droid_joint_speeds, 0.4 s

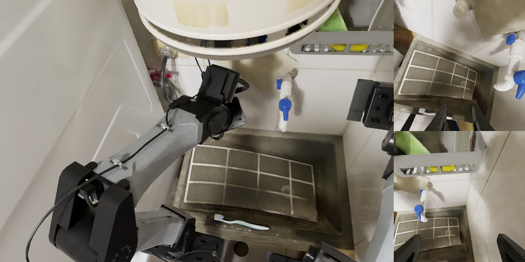R joints -19 52 66 -48 -15 -10, 277 -202 569, 84 0 -54, -1 -100 0, 92. L joints -14 68 45 -31 -6 -39, 310 97 392, 61 -4 -79, 35 -88 31, 32. Camera -108 -26 969, 51 27 -82, 28 -95 -14

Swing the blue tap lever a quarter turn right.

[0.00, 0.00, 0.00, 0.00, 0.00, 0.00, 0.00, -0.18, 0.42, 0.17, 0.06, 0.05, -0.59, 0.86]
